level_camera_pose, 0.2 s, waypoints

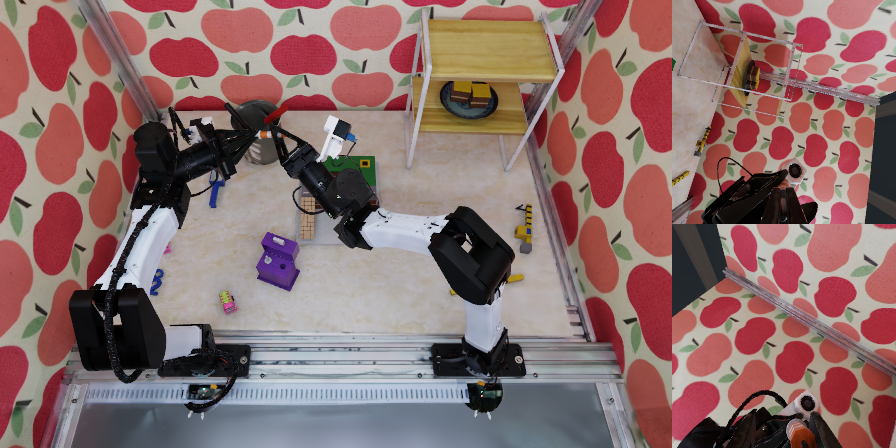R -118 612 541, -63 -38 68, 9 83 55, 35. L -179 627 551, 81 6 58, -9 -97 22, 5. Camera 968, -1 87 48, 100 1 0
R471653385437462568509583555035 L455657388581506558491403522005

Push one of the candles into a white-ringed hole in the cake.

R470655387436466569513584553036 L455657388581506558491403522000
